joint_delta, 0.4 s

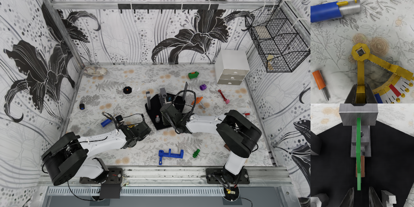R joints 49 104 52 0 23 28, 323 -31 49, 67 16 -72, 23 -97 0, 24. L joints -52 79 34 -39 -29 -78, 198 200 41, 46 26 -85, 48 -88 -1, 10. Camera -125 39 903, 52 1 -86, 0 -100 -1

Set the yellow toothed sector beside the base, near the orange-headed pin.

R500500500500500500499 L500511486529499498490
